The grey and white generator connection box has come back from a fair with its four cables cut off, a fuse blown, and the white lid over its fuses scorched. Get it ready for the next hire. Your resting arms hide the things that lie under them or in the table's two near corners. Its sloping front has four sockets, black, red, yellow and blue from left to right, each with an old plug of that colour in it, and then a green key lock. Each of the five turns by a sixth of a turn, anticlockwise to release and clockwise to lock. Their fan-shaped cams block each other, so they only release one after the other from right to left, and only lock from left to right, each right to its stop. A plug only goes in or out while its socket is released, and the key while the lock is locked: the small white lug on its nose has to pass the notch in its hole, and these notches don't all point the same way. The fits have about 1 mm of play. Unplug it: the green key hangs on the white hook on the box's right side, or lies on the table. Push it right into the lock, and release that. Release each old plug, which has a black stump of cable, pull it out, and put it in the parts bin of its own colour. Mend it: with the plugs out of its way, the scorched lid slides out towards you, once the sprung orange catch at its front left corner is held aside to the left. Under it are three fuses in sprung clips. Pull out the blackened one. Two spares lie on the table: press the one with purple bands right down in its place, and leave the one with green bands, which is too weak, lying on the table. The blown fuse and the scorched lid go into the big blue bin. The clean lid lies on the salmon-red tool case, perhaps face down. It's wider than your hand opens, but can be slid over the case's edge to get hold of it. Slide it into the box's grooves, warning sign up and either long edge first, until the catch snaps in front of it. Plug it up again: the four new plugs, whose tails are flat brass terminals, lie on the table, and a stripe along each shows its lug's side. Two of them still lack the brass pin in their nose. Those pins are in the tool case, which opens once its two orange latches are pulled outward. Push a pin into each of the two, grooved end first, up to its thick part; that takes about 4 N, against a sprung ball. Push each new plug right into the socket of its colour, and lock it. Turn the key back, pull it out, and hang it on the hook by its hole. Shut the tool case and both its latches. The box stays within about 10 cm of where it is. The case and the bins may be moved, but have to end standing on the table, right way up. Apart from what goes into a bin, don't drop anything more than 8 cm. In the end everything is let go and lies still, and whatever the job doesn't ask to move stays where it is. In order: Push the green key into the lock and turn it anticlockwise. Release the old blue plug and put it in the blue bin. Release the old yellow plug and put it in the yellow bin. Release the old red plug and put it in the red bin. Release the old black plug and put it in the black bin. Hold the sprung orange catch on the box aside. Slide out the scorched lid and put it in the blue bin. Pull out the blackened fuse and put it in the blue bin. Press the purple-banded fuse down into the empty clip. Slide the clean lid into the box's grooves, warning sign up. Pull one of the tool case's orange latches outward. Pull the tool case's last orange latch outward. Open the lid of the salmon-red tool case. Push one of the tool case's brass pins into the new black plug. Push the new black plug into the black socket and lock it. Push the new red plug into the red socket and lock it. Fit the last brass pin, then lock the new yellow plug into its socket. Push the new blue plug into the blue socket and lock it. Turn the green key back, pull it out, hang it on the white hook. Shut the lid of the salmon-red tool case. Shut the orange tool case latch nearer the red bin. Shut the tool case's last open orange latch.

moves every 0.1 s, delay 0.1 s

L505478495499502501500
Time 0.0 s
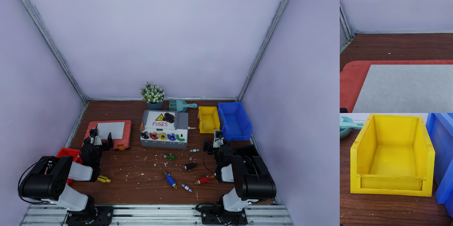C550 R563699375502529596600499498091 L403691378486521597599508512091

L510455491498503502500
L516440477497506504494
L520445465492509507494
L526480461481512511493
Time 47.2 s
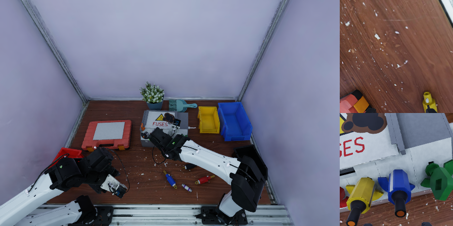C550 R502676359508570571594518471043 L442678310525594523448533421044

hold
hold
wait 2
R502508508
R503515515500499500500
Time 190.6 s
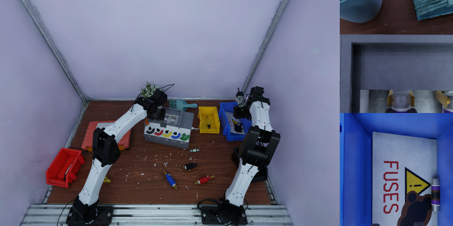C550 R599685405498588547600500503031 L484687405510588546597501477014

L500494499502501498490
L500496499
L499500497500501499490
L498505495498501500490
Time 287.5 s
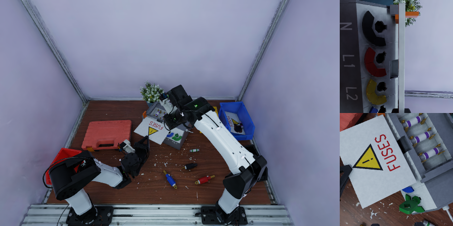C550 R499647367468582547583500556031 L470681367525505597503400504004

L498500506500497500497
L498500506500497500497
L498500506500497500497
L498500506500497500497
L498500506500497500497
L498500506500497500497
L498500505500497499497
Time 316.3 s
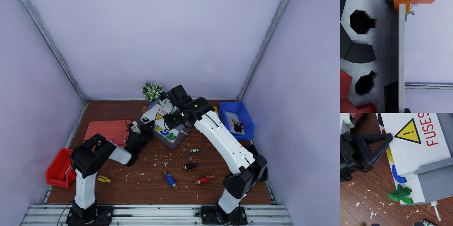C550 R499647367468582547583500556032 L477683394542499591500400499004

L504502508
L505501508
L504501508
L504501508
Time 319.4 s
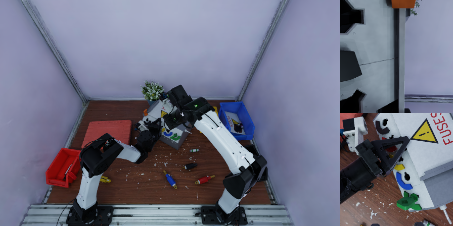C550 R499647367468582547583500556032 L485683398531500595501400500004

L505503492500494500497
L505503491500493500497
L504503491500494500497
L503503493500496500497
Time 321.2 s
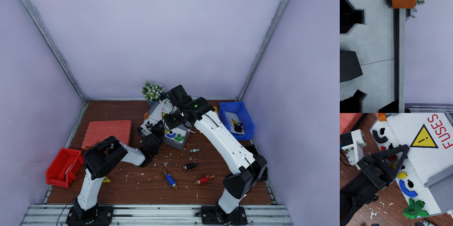C550 R499647367468582547583500556032 L487683393520499598501400499004

L497502492499487500497
L495502493499486500497
L494502493499486500497
L492502494498485500497
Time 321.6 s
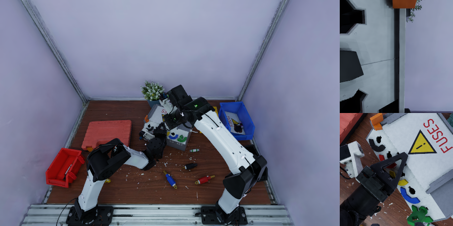C550 R499647367468582547583500556032 L489683390511499599500400499004

L491502494498484500497
L490502494498483500497
L488502497498486500497
L487502497498486500497
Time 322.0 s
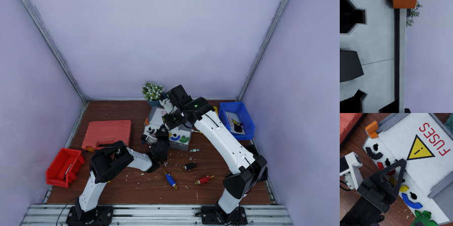C550 R499647367468582547583500556032 L490683386502499600500400499004

L486502497498485500497
L486502498498486500497
L485502497499484500497
L485502496499483500497
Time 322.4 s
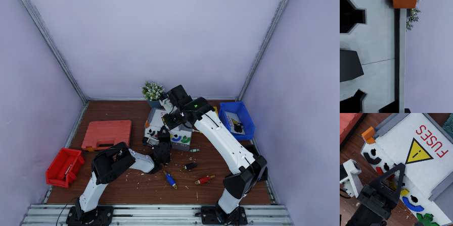C550 R499647367468582547583500556032 L491683384497499600500400499004

L484502498498484500497
L483502500498486500497
L482502502498489500497
L482502503499490500497
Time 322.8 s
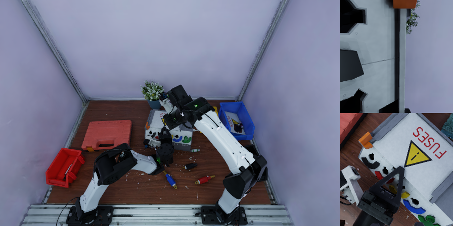C550 R499647367468582547583500556032 L491683383491499600500400499004

L482502503499490500497
L482502503499490500497
L483502503499490500497
L483502503499490500497
L483502503499491500497
L486502501499492500497
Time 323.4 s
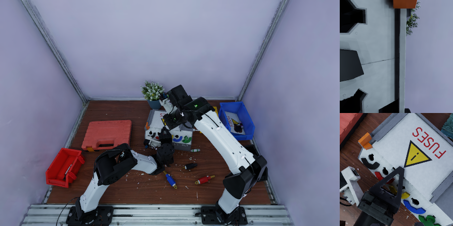C550 R499647367468582547583500556032 L491683382490499599500400499004

L486502501499493500497
L487502501499493501497
L487502501499494501497
L489502501499495501497
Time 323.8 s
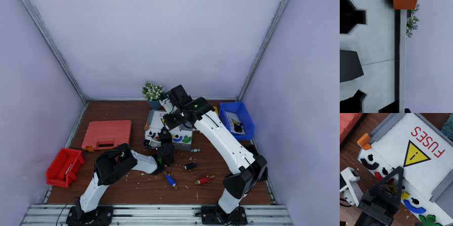C550 R499647367468582547583500556032 L491683382488499599500400499004

L490502501499496501497
L491502501499496501497
L492502502499497501497
L492502502499497501497
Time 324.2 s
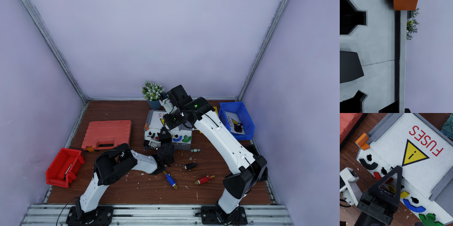C550 R499647367468582547583500556032 L490683382486500599500400499004

L493502502
L493502502
L493502502
L498501501499500502497
L502501500499502502497
L505500499499504502497
L508500499499505503497
L508500499499505503497
L508500499499505503497
L508500499499505503514
L508500499499505503508
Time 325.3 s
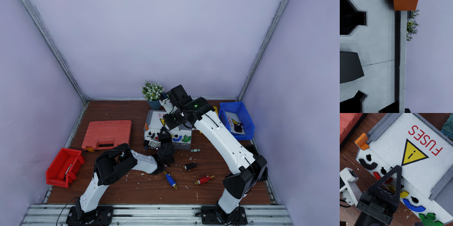C550 R499647367468582547583500556032 L490683382485500599499400499005

L509500499499506504505
L515502500497509507500
L515502500497509507500
L515502500497509507500
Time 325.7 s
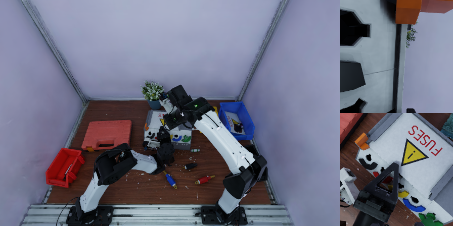C550 R499647367468582547583500556032 L488682382481499598496400498012

L514502500498509506500
L514501494498508505500
L513499489499507504500
L511495482499505502500
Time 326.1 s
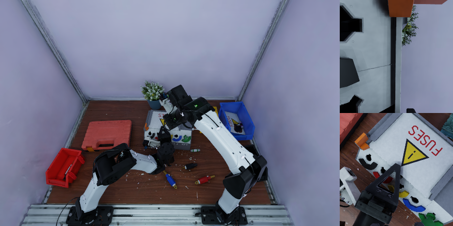C550 R499647367468582547583500556032 L489682382484500599500400500012

L511492478499504501500
L509490479
L508484475
L505483471
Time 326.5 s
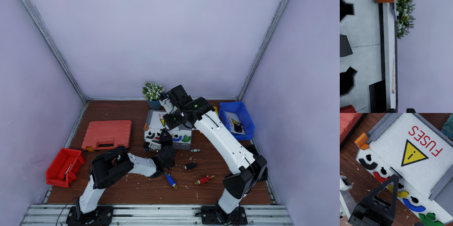C550 R499647367468582547583500556032 L492679376488500599502400501012

L502492477
L500499486
L498505496
L497508499
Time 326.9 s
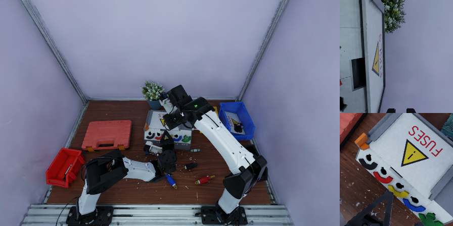C550 R499647367468582547583500556032 L494674369490500599500400500012

L498507500
L498507500
L499506500
L500505500
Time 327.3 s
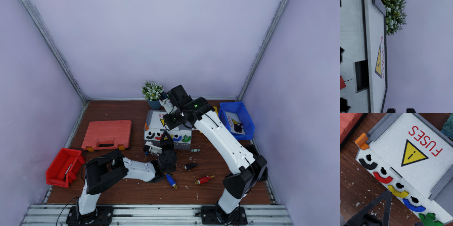C550 R499647367468582547583500556032 L493675369489500599502400500012

L500504500
L500504500
L500504500
L500503500
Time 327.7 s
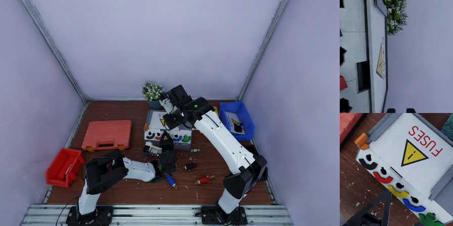C550 R499647367468582547583500556032 L493675369489500599501400500012

L501503500
L501503500
L501503500
L501503500
L501503500
L501502500
hold
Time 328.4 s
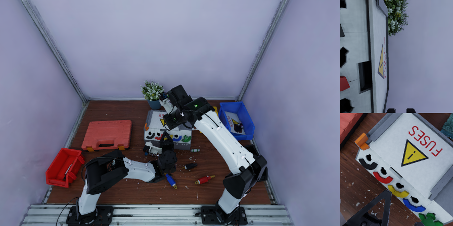C550 R499647367468582547583500556032 L493676369489500599501400501012

hold
hold
L485482498498501502500
L469465496495502504500
L457461501492503505500
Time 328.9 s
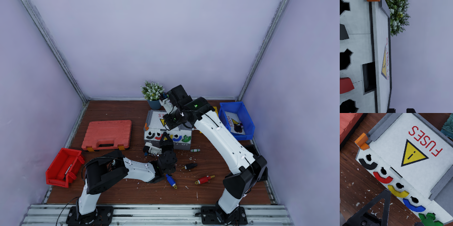C550 R499647367468582547583500556032 L491676369489502599505400503012

L455459509490505502500
L459476514487507504500
L462500516482509509500
L465511516480510511500
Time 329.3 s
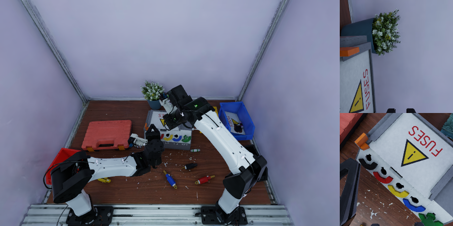C550 R499647367468582547583500556032 L476663373489509599506401510012

L468511514481510509500
L468513505480510505500
L466515497479509502500
L470514492480507500500
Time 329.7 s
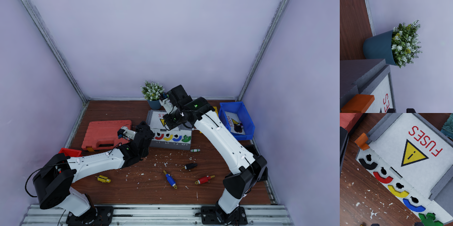C550 R499647367468582547583500556032 L464667379492526596516405527012

L469516486480505498505
L469519480479504497505
L472516480481503496500
L472515473481501494500
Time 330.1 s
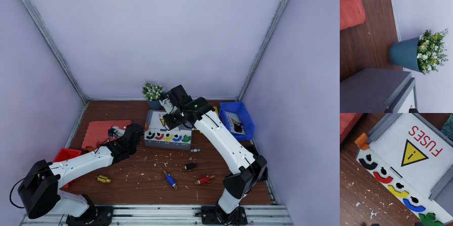C550 R499647367468582547583500556032 L453672377494545589517412545016

L473516468481500493500
L476514469483500493500
L474516467482499492500
L473518466480498492500
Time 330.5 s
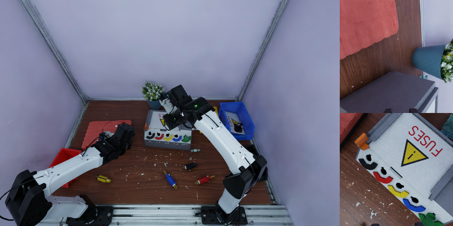C550 R499647367468582547583500556032 L444676370495560580513421560016

L476517469482498493500
L476520468482498492500
L478522469482498492500
L479521471483498492500
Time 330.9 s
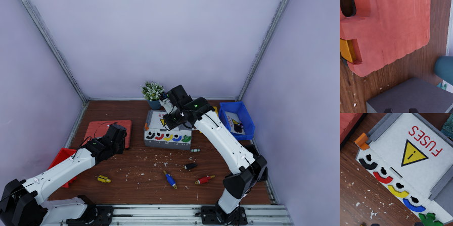C550 R499647367468582547583500556032 L435682363495573568506433574016

L487521480487499493500
L495520488490500494500
L499519493493500494500
L500516497495500495500
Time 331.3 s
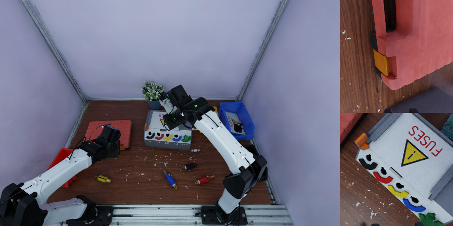C550 R499647367468582547583500556032 L429689358497582557501444583016

L500514499497500496500
L501509501499500496500
L501506503500500496500
L501505503500499496500
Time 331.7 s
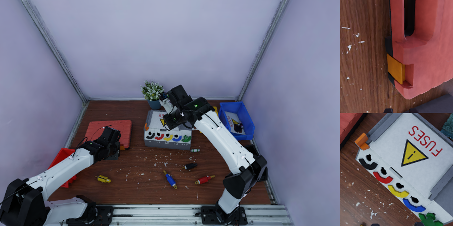C550 R499647367468582547583500556032 L429694357498586552499448586016

L501506503500500497500
L501506502
L501503502
L501499502
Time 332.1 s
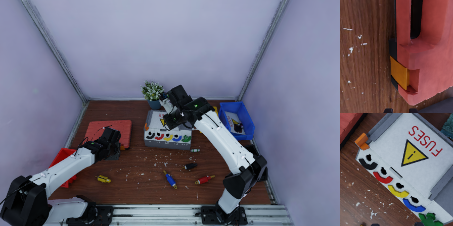C550 R499647367468582547583500556032 L428697357498587550498450587016

L501497502
L501497502
L501498501
L501498501
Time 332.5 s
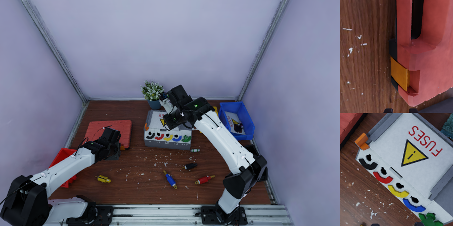C550 R499647367468582547583500556032 L428697357499586550498450586016

L501498501
L501497501
L501497501
L500497500
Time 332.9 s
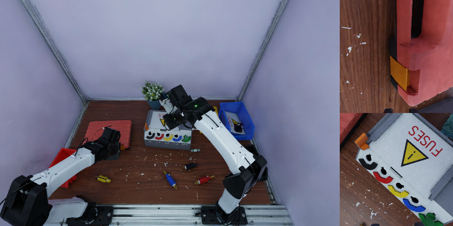C550 R499647367468582547583500556032 L429698357500586550497450586016

L500497500
L500498500
hold
hold
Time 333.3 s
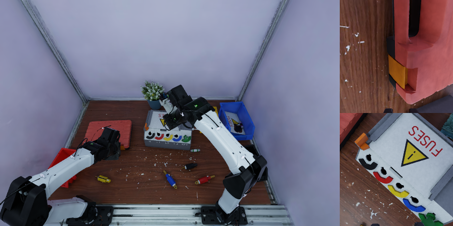C550 R499647367468582547583500556032 L429697357500586551498449586016

hold
L500503501499499500500
L500506502
L500508503
L500511504
L500513504
L501514504498499501500
